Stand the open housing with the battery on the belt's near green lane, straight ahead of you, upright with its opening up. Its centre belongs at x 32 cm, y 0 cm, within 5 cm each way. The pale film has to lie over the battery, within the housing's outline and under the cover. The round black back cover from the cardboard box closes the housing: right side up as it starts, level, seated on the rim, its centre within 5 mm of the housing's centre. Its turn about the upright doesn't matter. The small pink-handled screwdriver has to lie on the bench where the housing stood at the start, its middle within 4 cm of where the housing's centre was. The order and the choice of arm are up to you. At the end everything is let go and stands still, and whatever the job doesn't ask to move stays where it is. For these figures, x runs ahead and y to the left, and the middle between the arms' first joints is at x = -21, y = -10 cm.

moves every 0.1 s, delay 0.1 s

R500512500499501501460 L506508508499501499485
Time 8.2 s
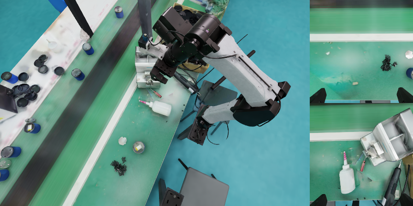C572 R504627321460590518543501590095 L446624196457588520542500591095

R500525499498501502460 L511517517499502498485
R500535498497502504460 L517523524499503498492
R498534498497502507475 L518522525499502499500
R495531501498503510485 L516519524499500501500
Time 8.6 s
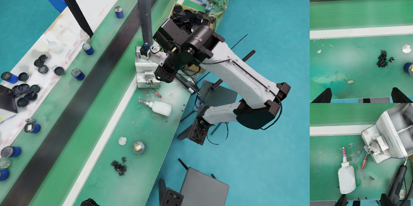C572 R506638320462591515543503590039 L450631202463591520547500588080

R493530501498503511500 L514519524500500501500
R491531502498502511500 L513520524500499500500
R491531501498502511500 L513521524500499500500
R490531502498502511500 L513521524500499500500
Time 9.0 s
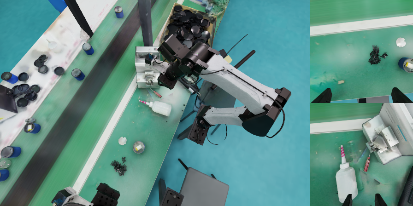C572 R507651319459590513546508588031 L457639211467592520552500586080

R490530502498502511500 L513521524500499500500
R490530502499503511500 L513520524500498501500
R490530502499503511500 L513520525500498501500
R491530502498503511500 L513522525500498500500
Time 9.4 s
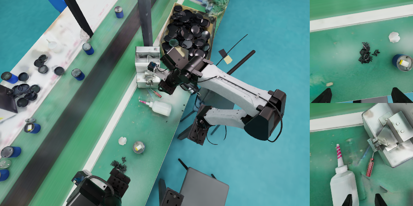C572 R507665318455589511548514587031 L463648220470593519555500583080

R490529503498503511500 L512523525499498500500
R490528503498502511500 L512525525499499499500
R490527503499502511500 L513526526498499499500
R490515504500501510500 L513526526499499499500
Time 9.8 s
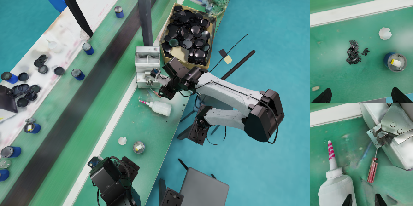C572 R508678318451587509550519585031 L469656228473594519558501581080

R490504504500501508500 L513525527499499499500
R489495504501500507500 L513526526499499499500
R492495503500500505500 L513526526499499499500
R495497501499500503500 L508518517
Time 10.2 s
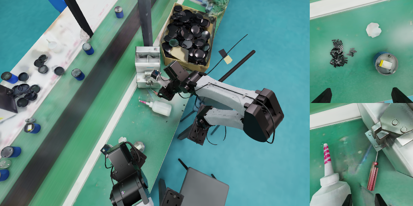C572 R506681318447584510549521585031 L475665237476595518561501579080

R497498499 L506516516499499500500
R498498499 L506514514499499500500
R498498500 L508516515
R499499500 L506513510
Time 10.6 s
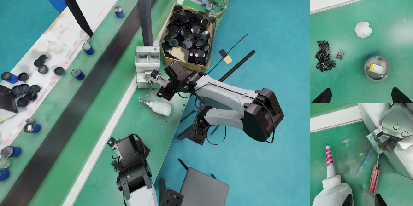C572 R505681318445583510549522584031 L478670243478596518562500578080

L504511507498499500500
L503510505
L504511505
L504510505498500500500
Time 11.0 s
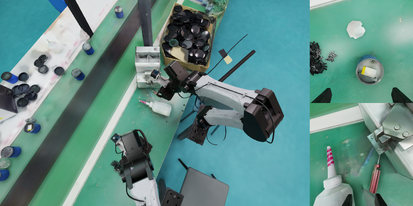C572 R505681318445583509549523584031 L480673246478596518563499578080

L503509503
L503509503
L504509503497499499500
L504509502497499499500
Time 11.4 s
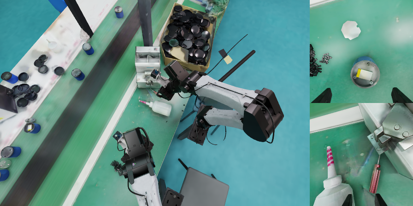C572 R505681318445583509549523584031 L481675249479596519564499577080

L502507500
L502503500
L502502499
L502502499
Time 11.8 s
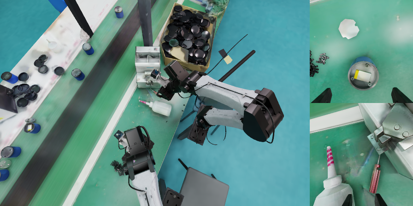C572 R505681318445583509549523584031 L482676249480596518563499577080

L501502498
L501502498
L501502498
L500501498
L500500498
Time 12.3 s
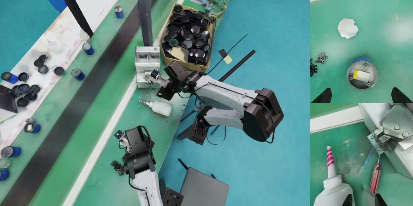C572 R505681318445583509549523584031 L482677249480596517563499578080

L499500498
hold
hold
hold
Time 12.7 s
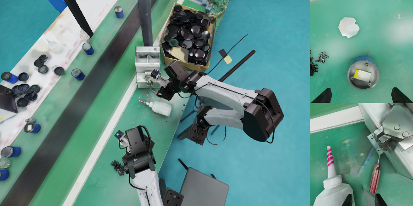C572 R505681318445583509549523584031 L482677249480597516563500578080

hold
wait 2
R500507502 L499503502
R500513504 L499508503
R500520506 L499514504
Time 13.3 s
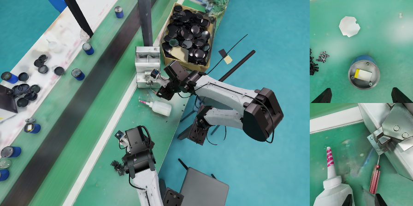C572 R505681319445583509549523584031 L482677249480597515563501578080

R501524506 L498518505
R501528503 L499521503
R499527503 L499522503
R497523502501497501500 L499521502
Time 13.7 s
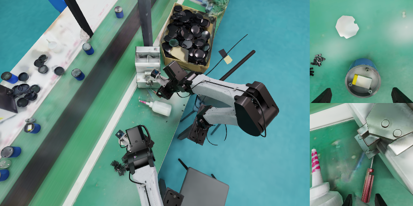C572 R505687322446584510551523583031 L482682249480597515563501578080

R497519501501497502500 L499521502
R497516500501497502500 L500521502
R498516499 L500520502
R499512497 L499518502
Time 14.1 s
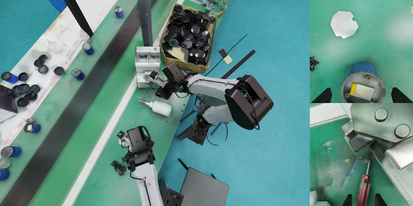C572 R504692324446583510551523583031 L482687250480597515563501578080

R501509495 L500517501
R502507494500498501495 L500512501502501501495
R503509493499498500495 L500508500501501501495
R504511492499498500494 L500505501501501501494
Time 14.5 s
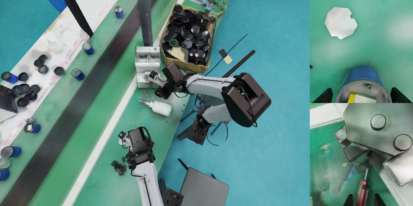C572 R503693325445582511550522584027 L481691250480597515563501578077

R504511492498498499494 L500504500501500500494
R504511491498498499494 L501505499500500500494
R504509491498498499494 L501505499500501500494
R504509492499498499494 L501504498500501500494
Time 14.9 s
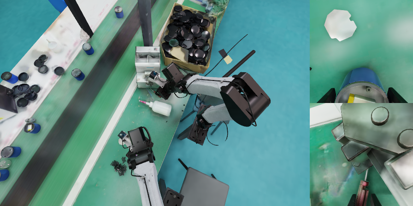C572 R502694324444582511550522584019 L481691250479596516563501578069

R505509492499498499494 L501503499500501500494
R505509492499499499494 L501501500500500500494
R506509493499499498495 L500500501500500500494
R506509493498499497495 L500500500500500500494
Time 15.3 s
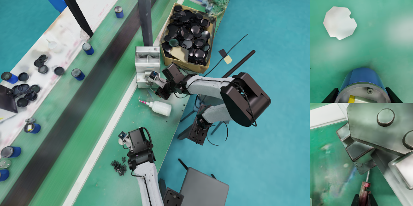C572 R502694324443581511549523584013 L481692250479596516563501578060

R506509494498499497495 L500500499500500500494
R506509494498499497507 L500500499500500500495
R506509494498499497500 L500500499500500500495
R511502490498499497500 L500493499500500500507
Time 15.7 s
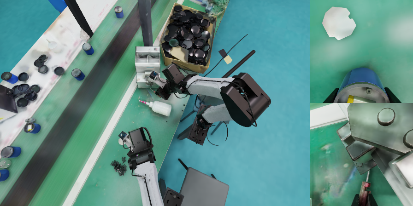C572 R502694324443581512549523584013 L482692250479596516563501578058

R516497485498499497500 L500486499
R522491481497499497500 L497476500
R524487479497499497507 L493465502
R524485480497499497500 L490461504
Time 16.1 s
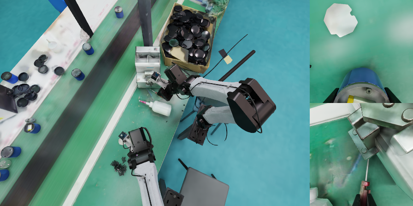C572 R505691322443581512549522584011 L482691249480597514563502578058

R523486477496499497500 L488460506503500501500
R521485478495499497500 L491470503
R518485481495498497500 L495479501
R514485484496498498500 L498485500
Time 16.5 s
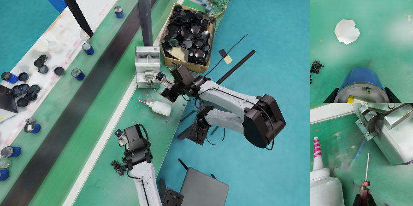C572 R511685318444582513550521584010 L479684251479597514563502578058

R508486489497498499500 L498485501
R503484492 L497485503504500500500
R501485494 L497486505504500501500
R500483496 L498489505504500500500
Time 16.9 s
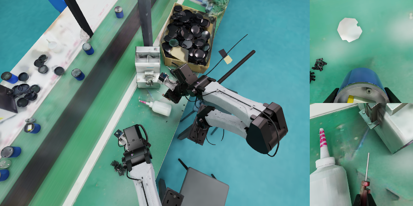C572 R514683316446583511550522584010 L479683250480597514563502578058

R500483497 L500495503
R500483497
R500483497
R499485497
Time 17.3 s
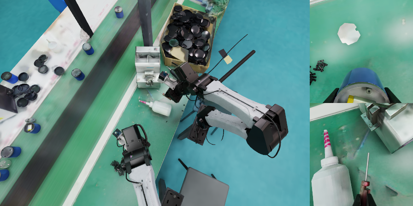C572 R514680315446583510550522584010 L479680251480597516563500578058

R499488497
R499491497
R499492497
R498491498
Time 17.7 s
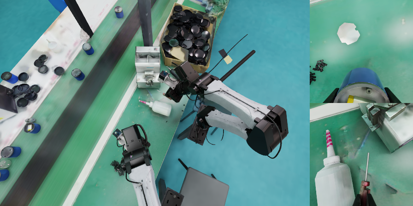C572 R515678315446584510550522584010 L479680251480597516563500578058

R498491499
R498492499
R498495499
R499498499
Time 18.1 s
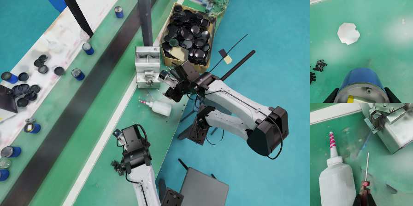C572 R514676315445583510549523584010 L479680251480597516563500578058

hold
hold
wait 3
R496496491501498499500 L488501502
R491492482502496499500 L476501504
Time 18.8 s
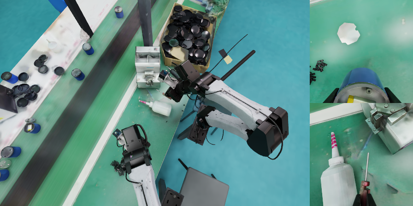C572 R514676314444583509549523584010 L479680251480597516563500578058

R487488473503495499500 L464500507
R488486471503497498500 L459501512
R489489470504498496500 L460504513499503500500
R489491471504499495500 L461505512499504500500
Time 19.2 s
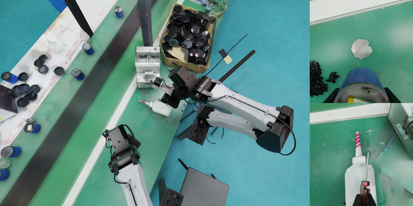C572 R508671304442582504536521591010 L467679251479596516561500580058

R489496472504500495500 L461505512499504500500
R488498475505502496500 L460504513500504499500
R487506476505504497500 L460505513500504499500
R485511478505505498500 L461506512499504499500
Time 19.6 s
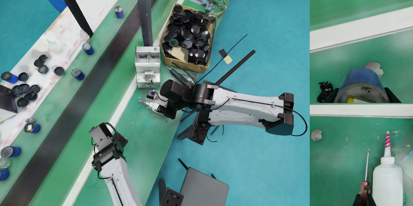C572 R504669289444583500525517595010 L453679254478596517561500579058

R483514479506505499500 L463507510498504498500
R480514479506504500500 L463508509498503498500
R479514478507502501500 L463508508498503497500
R478513478507501502500 L464509507497503497500
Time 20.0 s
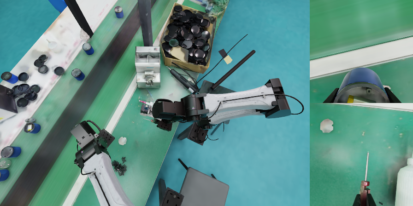C572 R500674277450587499520513597010 L439679257477596518561500579058

R477511477507501504500 L464510507497503497500
R475509475506501504500 L465511507497503497500
R473506474506500505500 L466512506498503496500
R470504473505500506500 L467513506498503496500
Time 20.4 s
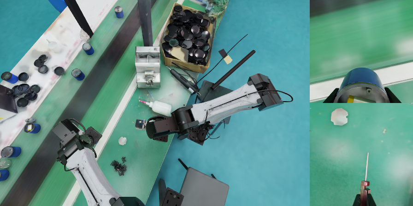C572 R496680266454589499512507599010 L425678259476595518561501579058

R470503472505499506500 L471519505497503496500
R472505471505499506500 L475524505497502496500
R474509474505499505500 L486533504497502495500
R476513477505500505500 L495538503498502495500
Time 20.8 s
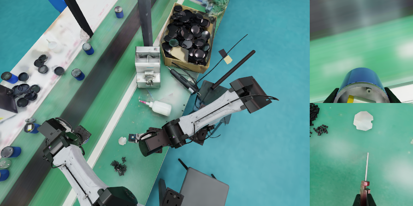C572 R489683255454589499504503600010 L413681261476595518562501579058

R482519488504502505500 L501540502498502496500
R486523496503503506500 L501539503499502497500
R490521502502504506500 L501537503499501497500
R494522506502505505500 L501535503
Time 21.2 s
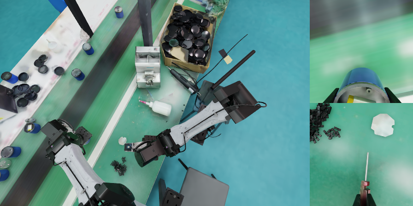C572 R485689249453588499500502600010 L413687261478596516562501578058

R497516507503505503500 L501529503
R498510507503504503500 L502524503
R499506507503504503500 L502520503
R500506508503504503500 L502520502
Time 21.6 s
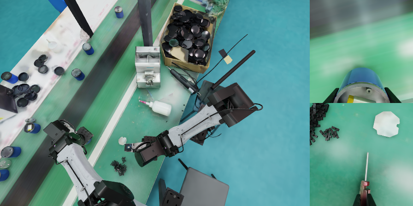C572 R484692248452588498501503600010 L412690261478596517563501578058

R501507509504504502524 L503520501499501497528
R502507509504504501524 L503521501499501497528
R502506508503503501513 L504519500499501497516
R501504505502502501500 L505516499499501497500
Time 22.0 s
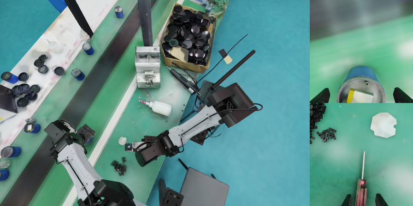C572 R484693249450587500503501600033 L412692262478596517563501578085

R501503503 L504509499
L501502500
R500492500
R500484499
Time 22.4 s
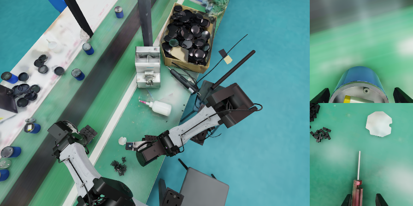C572 R484693250449586502504500600033 L413696261480597517563500577085

R502474503 L501488499
R503464506 L503478499
R506463515499503500500 L507467498
R511469524499506499500 L510454498
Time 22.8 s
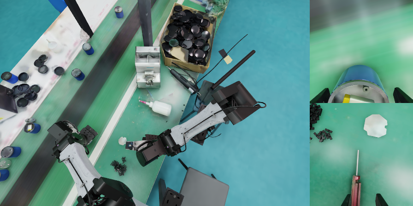C572 R485688251449586503505500600033 L414696261481597516563500577085

R517477533500508497500 L520454499500495500500
R520481535500508496500 L530454499500490499500
R522483536500508495500 L538461500500487498500
R525487536500508494500 L545473499499485497500
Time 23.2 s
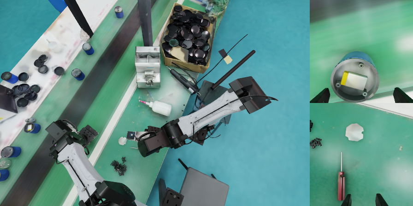C572 R487680260448585507514501599033 L419689260484598514560498580085

R527490535500507494500 L546485494497484496495
R528491534500506494500 L544490492497483496495
R528491533499505493500 L541490492497482497494
R527491532499504493500 L540488493498482498494
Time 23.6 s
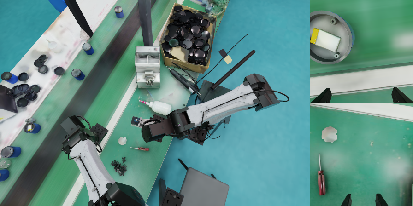C572 R492675273450586513526500597033 L433688260489599509551497586081

R526491528498503493500 L539487494498482499494
R524491524498502494500 L538488494498483499494
R518493513498499495500 L525487495499487501494
R512495503498497496500 L522488494499488501494
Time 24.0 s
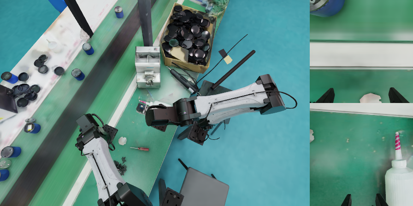C572 R498672284455588518535499594033 L446690260493600505539498592072

R507496497498495498500 L519489494499488501494
R504495496498496499500 L520488494499489502494
R503495495498496499500 L517487496500491502494
R503495495497496499500 L514486497500492503494
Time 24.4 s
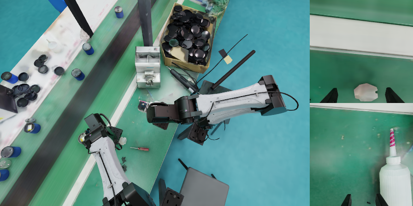C572 R500673285457589518535498594033 L453691259495600502531499595063

R502494496498497500500 L510486497500493503494
R500494497 L510487497500494503500
R498495499 L510487496500494502500
R498498500 L509487496500495502500
